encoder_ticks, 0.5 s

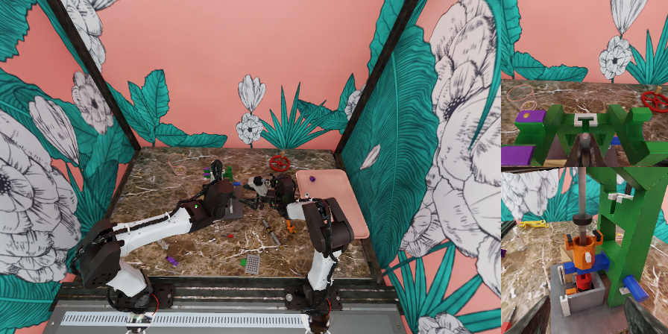R joints 17 107 47 40 -60 -17, 359 -42 135, 19 97 -16, 98 -20 -1, 69. L joints -52 91 63 3 -53 -20, 370 52 244, 96 7 -26, 7 -100 1, 8. Camera -122 -60 910, 63 -1 -78, 1 -100 2
2245,3263,2583,2505,1362,1856,69,1455,3078,2762,2084,1441,1815,8

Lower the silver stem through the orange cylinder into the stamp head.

2245,3263,2583,2505,1362,1856,69,1456,3087,2747,2107,1441,1820,0
